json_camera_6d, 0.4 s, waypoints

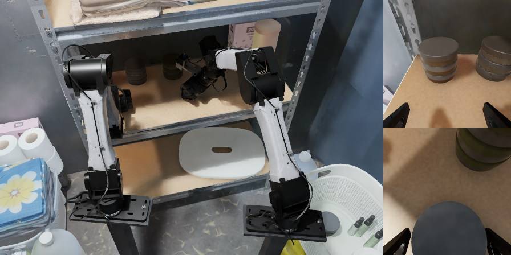R 0 -140 1213, -46 32 83, 58 -60 56, 93. L -288 -115 1152, -27 -49 83, 96 -20 20, 95. Camera 823, 0 -67 -74
{"right": {"position": [0.000, -0.140, 1.213], "rotation": [-0.670, -0.737, -0.090, 0.579, -0.595, 0.558], "gripper": 0.093}, "left": {"position": [-0.288, -0.115, 1.152], "rotation": [-0.067, -0.847, -0.527, 0.960, -0.199, 0.198], "gripper": 0.095}}

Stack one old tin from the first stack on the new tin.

{"right": {"position": [0.050, -0.154, 1.158], "rotation": [-0.579, -0.814, -0.036, 0.698, -0.519, 0.494], "gripper": 0.094}, "left": {"position": [-0.297, -0.120, 1.151], "rotation": [-0.070, -0.806, -0.587, 0.941, -0.248, 0.229], "gripper": 0.095}}
